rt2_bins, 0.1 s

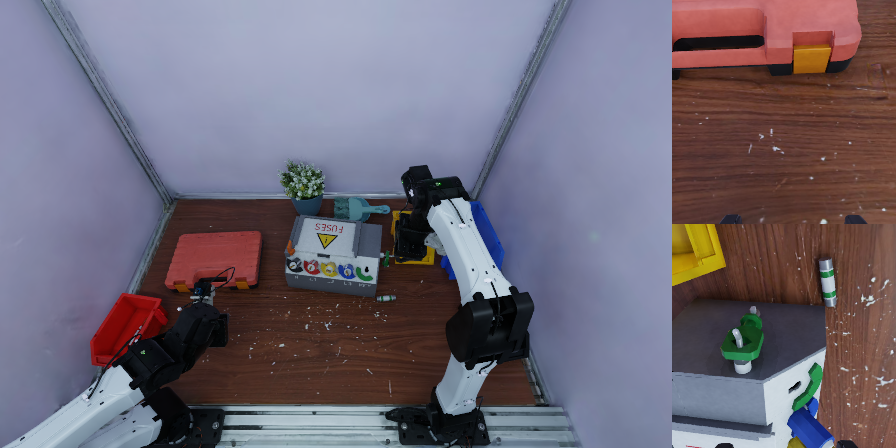R 343 -222 224, 16 14 -98, -98 15 -13, 46. L 214 239 117, 73 2 -69, 2 -100 -1, 45. Camera -117 -69 877, 64 1 -77, 0 -100 -1

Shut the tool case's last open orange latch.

0 128 128 128 128 128 128 125 128 128 128 128 128 128 126
